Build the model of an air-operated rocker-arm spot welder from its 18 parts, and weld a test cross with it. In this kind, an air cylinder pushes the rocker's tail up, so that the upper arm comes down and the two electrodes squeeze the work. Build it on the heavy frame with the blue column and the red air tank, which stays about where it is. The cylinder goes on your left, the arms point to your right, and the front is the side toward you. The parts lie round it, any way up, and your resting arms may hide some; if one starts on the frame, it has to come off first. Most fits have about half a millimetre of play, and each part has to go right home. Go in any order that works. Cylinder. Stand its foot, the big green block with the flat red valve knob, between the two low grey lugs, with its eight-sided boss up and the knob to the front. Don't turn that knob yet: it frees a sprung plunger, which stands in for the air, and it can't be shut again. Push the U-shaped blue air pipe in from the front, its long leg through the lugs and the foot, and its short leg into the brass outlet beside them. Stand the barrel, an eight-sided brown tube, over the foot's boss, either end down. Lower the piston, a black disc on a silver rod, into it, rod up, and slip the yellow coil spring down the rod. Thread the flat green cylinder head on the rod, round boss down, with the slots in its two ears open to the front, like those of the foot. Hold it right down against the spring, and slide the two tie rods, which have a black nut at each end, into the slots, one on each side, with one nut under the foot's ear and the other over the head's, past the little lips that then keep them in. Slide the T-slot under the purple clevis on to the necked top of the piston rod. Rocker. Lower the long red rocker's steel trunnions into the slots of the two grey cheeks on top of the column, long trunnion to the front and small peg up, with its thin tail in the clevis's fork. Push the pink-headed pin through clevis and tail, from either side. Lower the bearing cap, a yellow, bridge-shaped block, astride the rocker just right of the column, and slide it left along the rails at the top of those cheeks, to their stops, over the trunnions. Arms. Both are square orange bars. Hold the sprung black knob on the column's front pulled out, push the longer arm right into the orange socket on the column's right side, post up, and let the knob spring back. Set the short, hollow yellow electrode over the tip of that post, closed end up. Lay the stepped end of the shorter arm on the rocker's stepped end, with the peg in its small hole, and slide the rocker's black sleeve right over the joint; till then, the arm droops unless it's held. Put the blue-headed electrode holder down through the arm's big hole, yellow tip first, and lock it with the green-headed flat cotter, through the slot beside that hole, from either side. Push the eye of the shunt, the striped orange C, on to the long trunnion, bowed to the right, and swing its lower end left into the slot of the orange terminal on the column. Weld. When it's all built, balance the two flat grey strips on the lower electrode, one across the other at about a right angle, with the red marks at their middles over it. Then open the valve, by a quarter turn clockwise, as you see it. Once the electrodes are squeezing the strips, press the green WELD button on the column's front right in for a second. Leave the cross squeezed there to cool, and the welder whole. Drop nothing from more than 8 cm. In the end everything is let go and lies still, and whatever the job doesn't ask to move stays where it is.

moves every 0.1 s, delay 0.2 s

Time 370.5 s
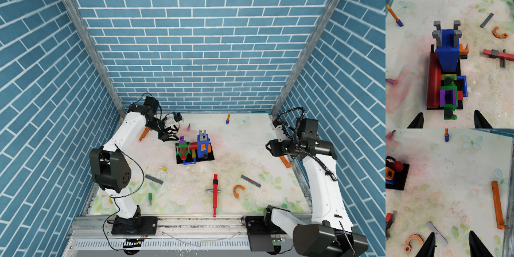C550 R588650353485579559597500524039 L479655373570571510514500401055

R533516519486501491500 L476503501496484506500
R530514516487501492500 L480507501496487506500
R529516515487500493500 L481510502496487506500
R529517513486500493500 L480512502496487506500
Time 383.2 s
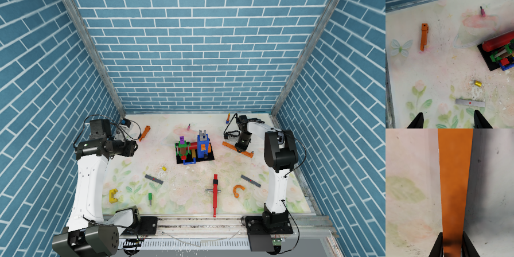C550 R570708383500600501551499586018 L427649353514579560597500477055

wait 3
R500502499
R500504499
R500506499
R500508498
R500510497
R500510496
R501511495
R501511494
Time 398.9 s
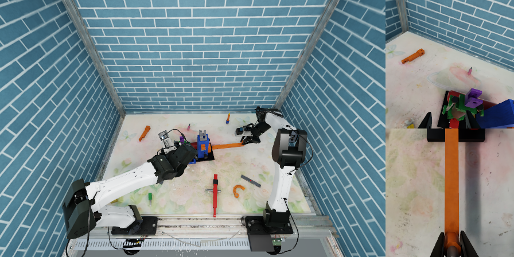C550 R571693386451587495488499599016 L473652357477537590590473534037

R498492496 L527500489517496486500
R499492496 L528509497511498488500
R498492496 L530517504506500490500
R498492496 L523515504504501494500
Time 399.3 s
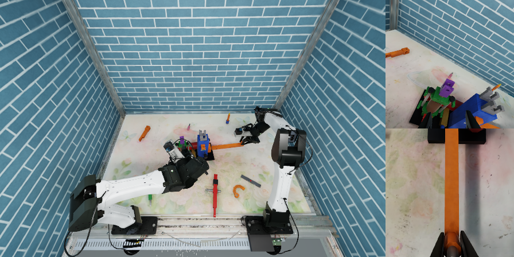C550 R570693386451587495487499599016 L484651352482524595584453527037

R498492497 L524518504504502494500
R499492498 L527522505503503494500
R499493499 L531527506502504495500
R499493500 L533532505501505495500
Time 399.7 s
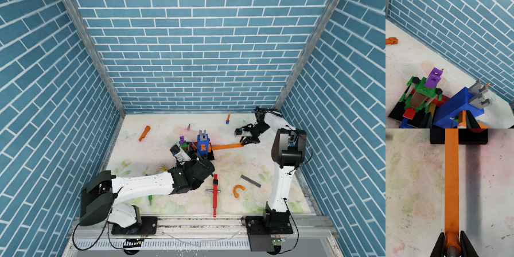C550 R570692385451587494487500599016 L493656354487521597578442524037

R499496501 L533533504502506494500
L530529503502505493500
L529532502503506492500
L529532502503506492500
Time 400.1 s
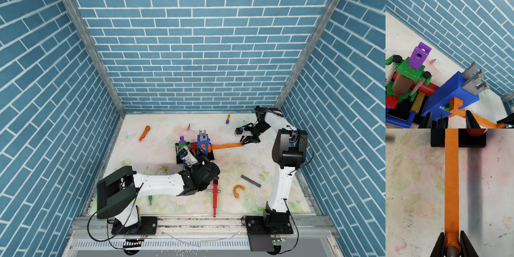C550 R570690385451587495487499599016 L502665355493522597576438520037

L525531501503505493500
L524533500503506493500
L521533498503506493500
L516527498502504494500
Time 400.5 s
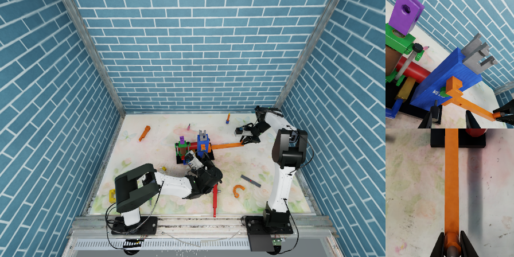C550 R570690385450587495488499599016 L512677356501520598571431514037

L513524497502504496500
L510519497502504497500
L509521497502504498500
L505519497501503500500
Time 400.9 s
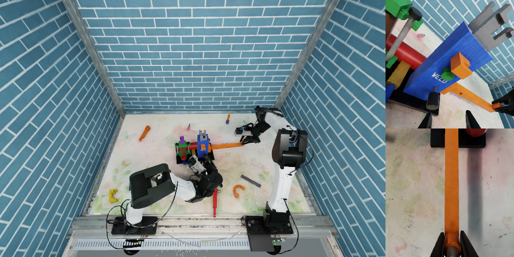C550 R570690385450587495488499599016 L516684356506519598568427510037

L502516501500501502500
L499513503
L497514505500499504500
L496515505500499505500
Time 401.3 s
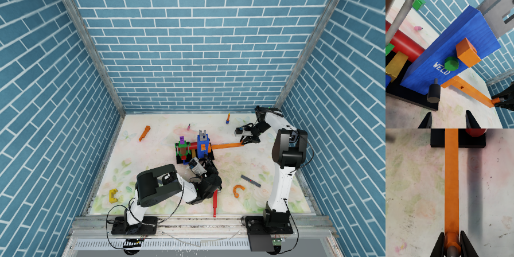C550 R570690385450587495488499599016 L518688356509518598566425507037

L495514506500498505500
L495513507500498505500
L495513508499498504500
L496511506499498504500
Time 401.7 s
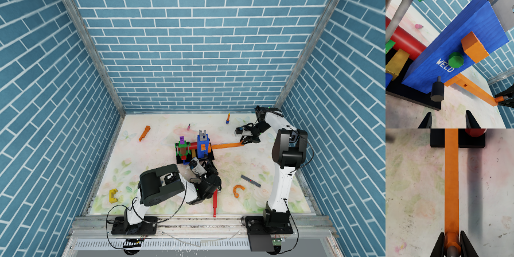C550 R570690385450587495488499599016 L518691357509518598567426507037

L497508505500499503500
L498507503500499503500
L498507503500499503500
L498507503500499503500
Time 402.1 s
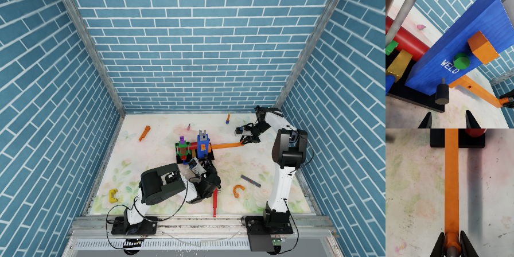C550 R570690385450587495488499599016 L517692358509519598568427508037

L498506502500498503500
L498505502500499503500
L499501501
L498500501
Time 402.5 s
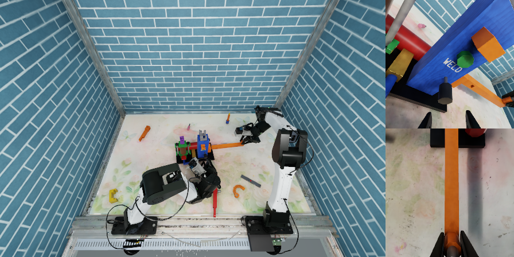C550 R570690385450587495488499599016 L517694358508519598569428508037

hold
hold
L499500505
L498501509
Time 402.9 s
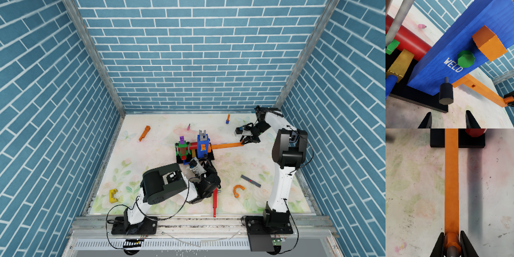C550 R570690385450587495488499599016 L517694358508519598570429508037

L498501513500498500500
L500502513
L502501508
L503502506
L503502506
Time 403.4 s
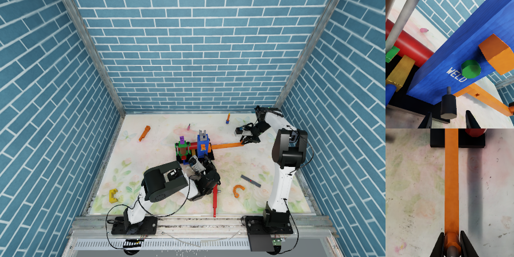C550 R570690385450587495488499599016 L515694363504519598570429511037

L504502507
L504502507
L505502507500503499500
L505502505500503499500
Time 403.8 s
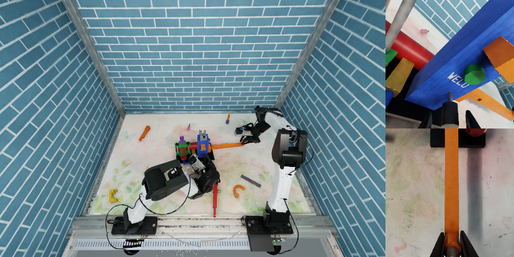C550 R570691385450587495488499599016 L515695365504519598570429511037

L504501503
L504499500
L505499499
L504499499
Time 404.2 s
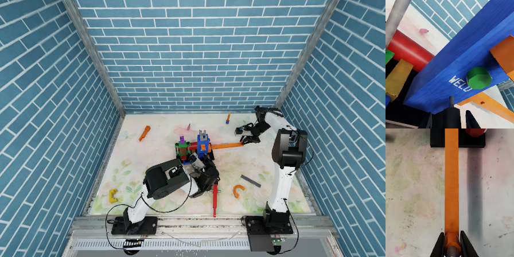C550 R570691385450587495488499599016 L515695366504519598570430511037

L504499499
L503499499
L502499499
hold
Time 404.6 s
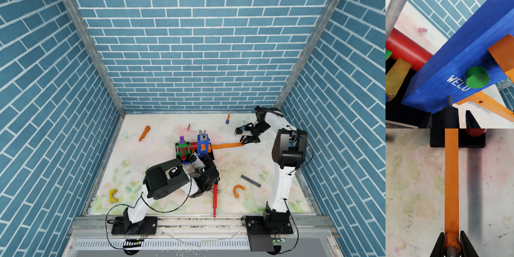C550 R570691385450587495488499599016 L516695366506519598570429510037

hold
L500499499500500499463
L500499499500500500463
L500499500500500499484
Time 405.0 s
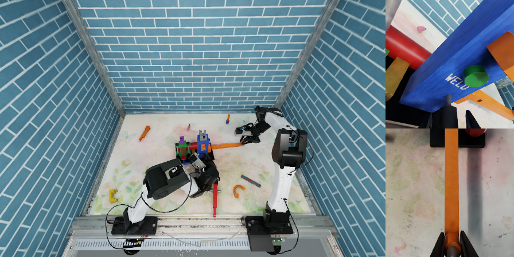C550 R570691385450587495488499599016 L516695366506519598570429509027

L500499500500500499483
L500499500500500499483
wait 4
L500499498
L501499496
L501499494
L500500494
L500500492
L501500491
L501500490
L501500489
L501500490
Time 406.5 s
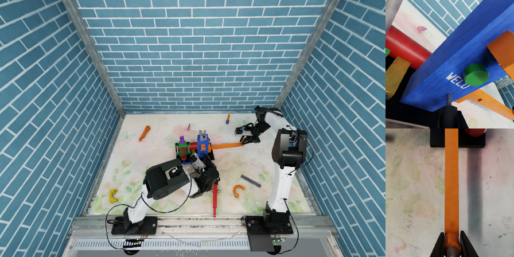C550 R570691385450587495488499599016 L516696366506519598570429509018

L501500491
L500500493
L500500493
L500500493
